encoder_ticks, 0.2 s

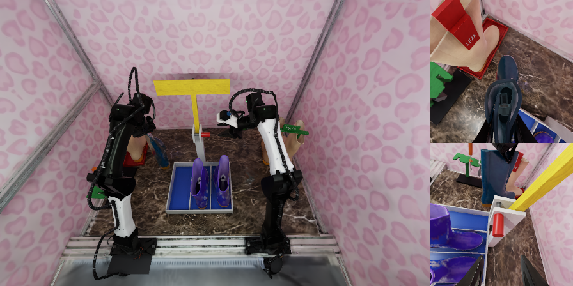R joints 10 114 136 -80 -53 -72, 401 -101 349, 16 85 -50, 96 -2 28, 46. L joints -13 119 149 -93 -22 -39, 441 264 313, 49 27 -83, 51 -86 3, 22. Camera -112 -82 889, 63 1 -78, -1 -100 -2
2166,3351,3597,1141,1445,1226,46,1899,3403,3742,994,1796,1599,22

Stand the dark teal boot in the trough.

2166,3351,3597,1141,1445,1226,47,1861,3294,3595,1055,1818,1659,0
